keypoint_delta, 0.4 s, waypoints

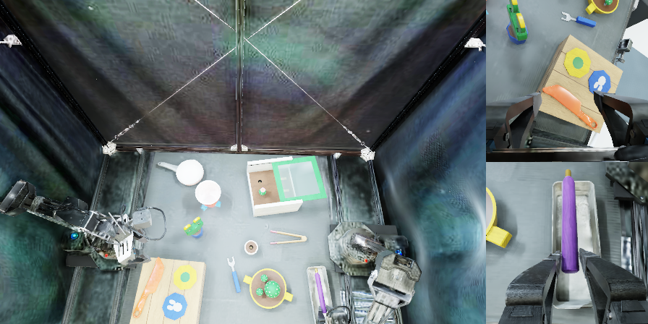R 299 1136 -14, -4 66 75, 100 -1 7, 18. L -288 965 155, 49 85 -18, 33 -37 -87, 65. Camera 1220, 2 90 43, 100 -2 0

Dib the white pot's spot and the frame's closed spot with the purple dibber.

R508514494514494505479495503 L500500500501498496498502504
